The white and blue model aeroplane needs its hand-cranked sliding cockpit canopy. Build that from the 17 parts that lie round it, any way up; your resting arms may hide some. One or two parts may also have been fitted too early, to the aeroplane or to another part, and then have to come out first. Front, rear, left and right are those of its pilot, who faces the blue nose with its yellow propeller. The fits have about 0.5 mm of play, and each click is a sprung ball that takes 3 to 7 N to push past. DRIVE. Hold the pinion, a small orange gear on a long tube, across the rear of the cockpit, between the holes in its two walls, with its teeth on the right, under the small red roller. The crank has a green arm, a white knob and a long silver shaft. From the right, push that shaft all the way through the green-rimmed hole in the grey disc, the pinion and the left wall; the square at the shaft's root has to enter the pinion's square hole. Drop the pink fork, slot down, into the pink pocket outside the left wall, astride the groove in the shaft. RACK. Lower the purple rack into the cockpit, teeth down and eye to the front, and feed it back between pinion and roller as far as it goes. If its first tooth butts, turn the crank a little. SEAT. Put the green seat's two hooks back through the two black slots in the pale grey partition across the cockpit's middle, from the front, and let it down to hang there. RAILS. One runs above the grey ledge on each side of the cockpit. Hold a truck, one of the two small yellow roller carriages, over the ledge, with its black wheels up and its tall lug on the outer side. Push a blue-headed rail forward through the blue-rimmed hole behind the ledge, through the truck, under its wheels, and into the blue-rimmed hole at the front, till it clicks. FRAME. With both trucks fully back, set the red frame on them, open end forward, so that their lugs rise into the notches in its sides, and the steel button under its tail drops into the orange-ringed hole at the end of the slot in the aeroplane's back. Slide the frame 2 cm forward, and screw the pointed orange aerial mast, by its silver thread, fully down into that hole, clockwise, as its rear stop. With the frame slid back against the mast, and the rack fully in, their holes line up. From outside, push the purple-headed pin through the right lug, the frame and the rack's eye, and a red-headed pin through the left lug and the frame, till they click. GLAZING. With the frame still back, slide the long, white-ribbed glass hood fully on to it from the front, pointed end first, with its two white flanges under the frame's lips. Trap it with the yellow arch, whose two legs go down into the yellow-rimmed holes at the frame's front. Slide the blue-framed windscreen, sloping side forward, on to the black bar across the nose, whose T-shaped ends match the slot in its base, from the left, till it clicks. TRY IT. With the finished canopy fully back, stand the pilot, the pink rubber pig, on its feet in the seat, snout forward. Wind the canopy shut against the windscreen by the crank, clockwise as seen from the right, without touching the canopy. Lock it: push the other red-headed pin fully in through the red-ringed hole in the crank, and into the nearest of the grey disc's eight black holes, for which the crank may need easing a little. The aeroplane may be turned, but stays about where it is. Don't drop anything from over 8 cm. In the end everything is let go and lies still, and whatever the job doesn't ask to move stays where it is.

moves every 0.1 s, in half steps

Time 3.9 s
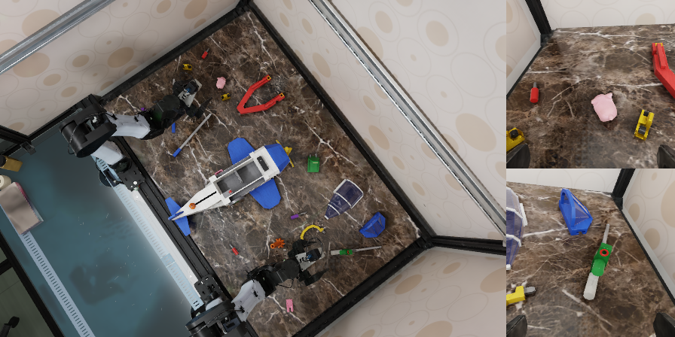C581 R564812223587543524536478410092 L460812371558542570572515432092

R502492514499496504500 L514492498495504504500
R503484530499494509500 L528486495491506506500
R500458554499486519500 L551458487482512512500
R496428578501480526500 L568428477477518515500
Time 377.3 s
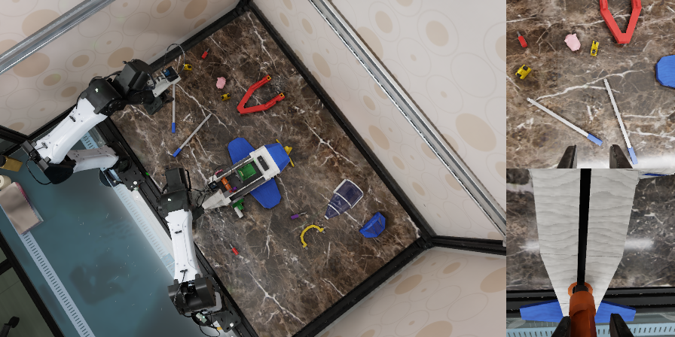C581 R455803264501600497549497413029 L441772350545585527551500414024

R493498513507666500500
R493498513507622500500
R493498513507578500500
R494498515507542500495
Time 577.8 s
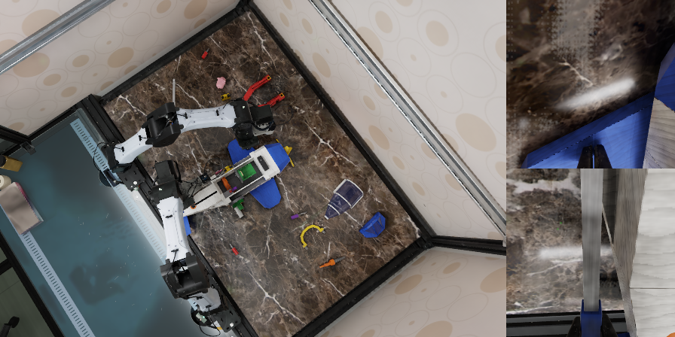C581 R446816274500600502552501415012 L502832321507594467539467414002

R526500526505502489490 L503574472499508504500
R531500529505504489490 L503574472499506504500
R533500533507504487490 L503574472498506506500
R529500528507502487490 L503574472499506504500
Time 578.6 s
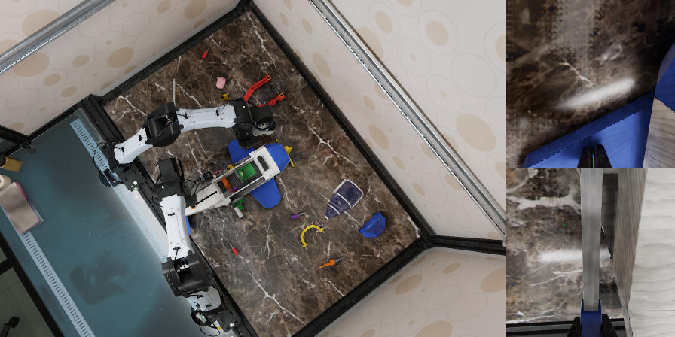C581 R449816276502600502552501414012 L502832321507594467539467414002

R532504531508502489490 L503574472499506504500
R531506529507502490490 L503574472499508504500
R531508529507502490490 L503574472499508504500
R529510528506502492490 L503574472499508504500
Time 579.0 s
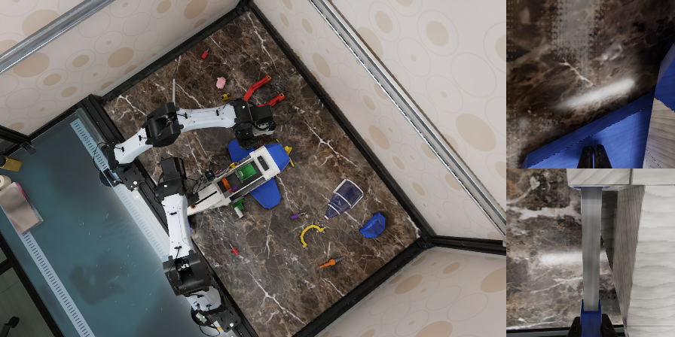C581 R450816277503600503551501414012 L502832321507594467539467414002

R529510528506502492490 L503574472499506504500
R530508527504502491490 L503574472499506504500
R532508528504502491490 L503574472499506504500
R533504529504502491490 L503574472499508504500
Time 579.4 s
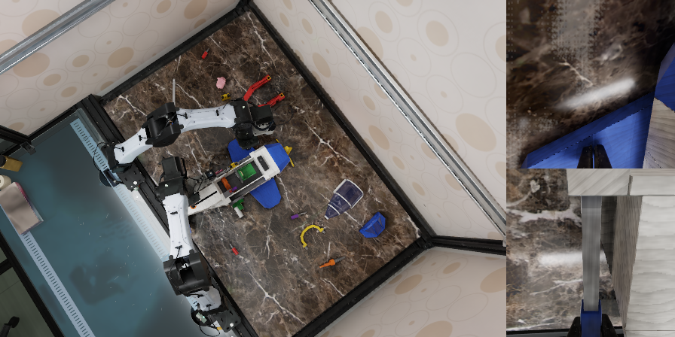C581 R451816278503600503552501415012 L502832321507594467539467414002

R535502530504502491490 L503574472499508504500
R535498530506502492490 L503574472499508504500
R536496533506504492490 L503574472499506504500
R536496533506504492490 L503574472499506504500
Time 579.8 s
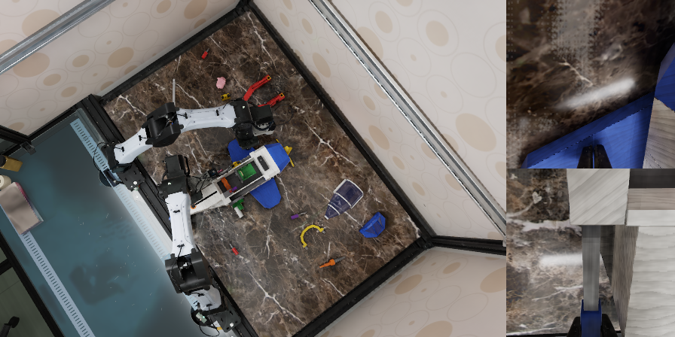C581 R453816279503600503551501414012 L502832321507594467539467414002

R528494530506502492490 L503574472499506504500
R526496526506500492490 L503574472499508504500
R526496526506500492490 L503574472499508504500
R526500529506500492490 L503574472499508504500
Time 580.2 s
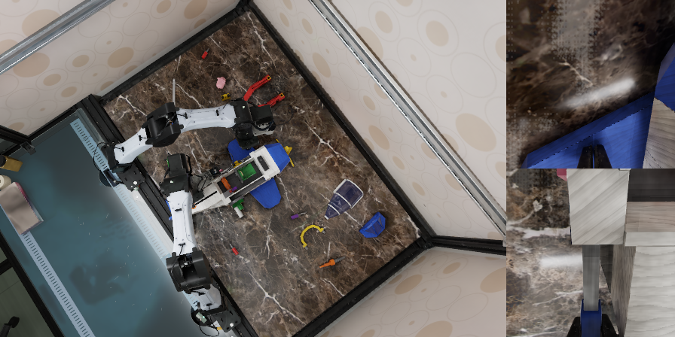C581 R455816280504600503551500414012 L502832321507594467539467414002

R528502530506502492490 L503574472499506504500
R528506530507502493490 L503574472499506504500
R531508529507502493490 L503574472498506506500
R529508528506502492490 L503574472499508504500
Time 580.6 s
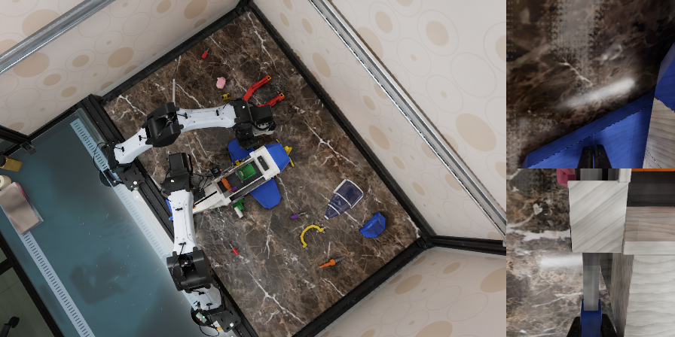C581 R456816280504600503552500415012 L502832321507594467539467414002

R527508527506502492490 L503574472499508504500
R526508526506502492490 L503574472499506504500
R524508525506502492490 L503574472499506504500
R524508525506502492490 L503574472499506504500
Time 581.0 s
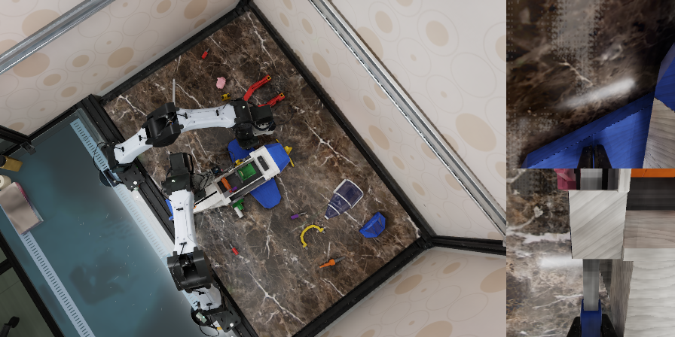C581 R456816280504600503552500415012 L502832321507594467539467414002

R523508524506502492490 L503574472499508504500
R523508524506502492490 L503574472499508504500
R521508522506502492490 L503574472499508504500
R521508522505502493490 L503574472499506504500
R521508522505502493490 L503574472498506506500
R519508521505502493490 L503574472499506504500
R519508521505502493490 L503574472499508504500
R519508521505502493490 L503574472499508504500
R518508520505502493490 L503574472499508504500
R518508520503502492490 L503574472499506504500
R516508519503502492490 L503574472499506504500
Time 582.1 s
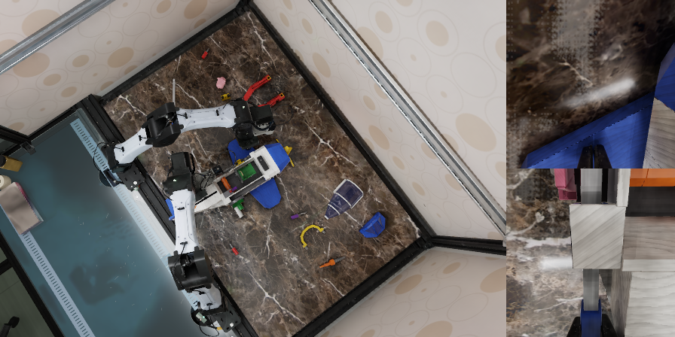C581 R457816281504600503551501414012 L502832321507594467539467414002

R516508519505502493490 L503574472498506506500
R514508518505502493490 L503574472499508504500
R514508518505502493490 L503574472499508504500
R514508518505502493490 L503574472499508504500
R514508518505502493490 L503574472499506504500
R514508518505502493490 L503574472499506504500
R514508518505500493490 L503574472499506504500
R511506513503500495490 L503574472499508504500
